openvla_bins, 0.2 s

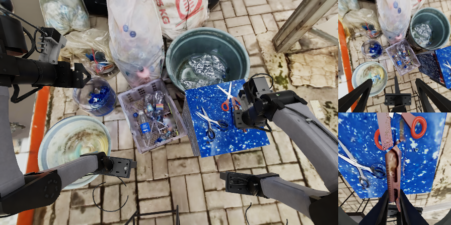R 292 45 638, 5 29 96, 100 -4 -4, 23. L -301 -116 491, 12 -17 98, 99 7 -11, 92. Camera 713, -6 -30 -95

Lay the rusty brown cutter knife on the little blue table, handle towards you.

91 145 125 126 127 121 0 128 128 128 128 128 128 255
